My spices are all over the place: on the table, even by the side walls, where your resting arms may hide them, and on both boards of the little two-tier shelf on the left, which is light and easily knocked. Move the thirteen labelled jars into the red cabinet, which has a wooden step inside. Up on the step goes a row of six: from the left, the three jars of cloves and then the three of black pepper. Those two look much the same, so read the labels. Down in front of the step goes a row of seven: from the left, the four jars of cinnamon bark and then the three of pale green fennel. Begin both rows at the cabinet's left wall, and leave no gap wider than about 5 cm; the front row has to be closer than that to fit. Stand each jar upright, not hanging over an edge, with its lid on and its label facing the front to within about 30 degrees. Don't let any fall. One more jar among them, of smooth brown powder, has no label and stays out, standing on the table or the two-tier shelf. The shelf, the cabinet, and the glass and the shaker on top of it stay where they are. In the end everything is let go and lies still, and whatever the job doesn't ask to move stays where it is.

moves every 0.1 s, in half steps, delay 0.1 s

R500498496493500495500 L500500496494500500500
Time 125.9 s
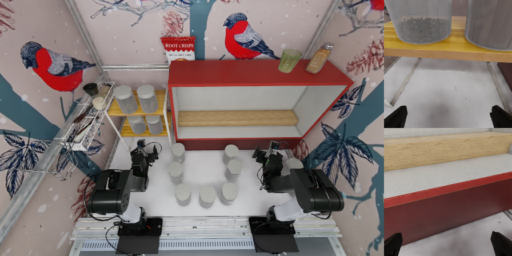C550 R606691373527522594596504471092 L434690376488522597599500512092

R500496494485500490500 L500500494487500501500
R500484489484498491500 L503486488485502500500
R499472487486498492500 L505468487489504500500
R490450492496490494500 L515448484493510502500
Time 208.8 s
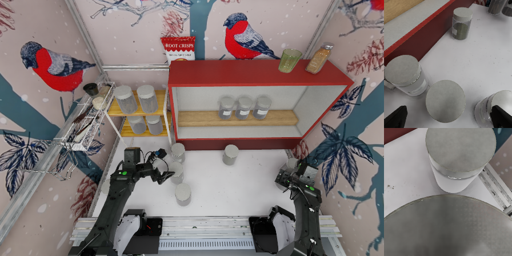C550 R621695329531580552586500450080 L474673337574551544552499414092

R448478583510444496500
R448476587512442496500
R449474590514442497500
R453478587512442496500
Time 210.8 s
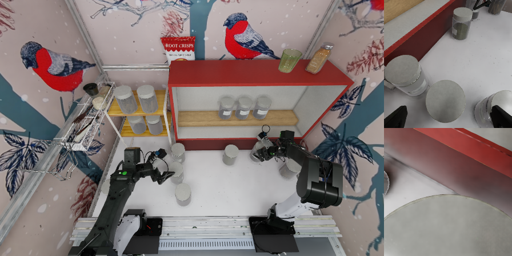C550 R599702374469580550586501552080 L474673337574551544552499414092

R488514508501494503500
R490520504499494504500
R492522503499496504500
R493524502
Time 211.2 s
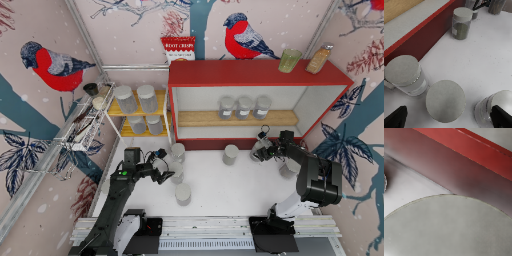C550 R600703375469580551585500553080 L474673337574551544552499414092

R492522499
R490518498
R489518496
R487518495496498505500
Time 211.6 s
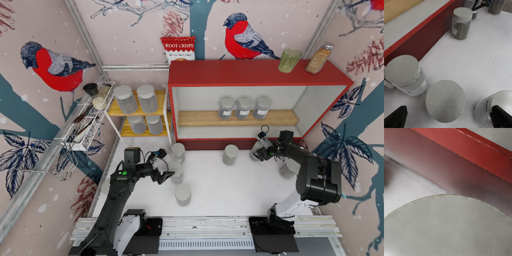C550 R600704376469580551585499553080 L474673337574551544552499414092

R488518493496498505500
R488518493496498505500
R490518492496498505500
R491512494
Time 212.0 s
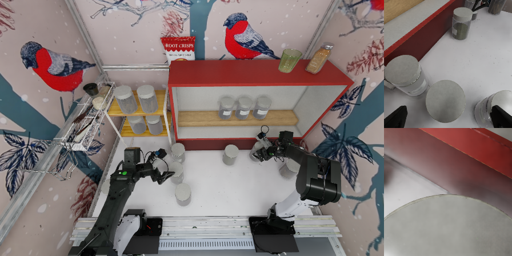C550 R600705376469580551585500553080 L474673337574551544552499414092

R493504497
R494500500
R496500500
hold
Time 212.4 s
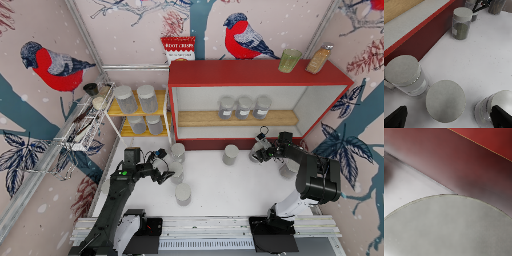C550 R599706375467580550585501553080 L474673337574551544552499414092

hold
hold
hold
R500500500498500499514
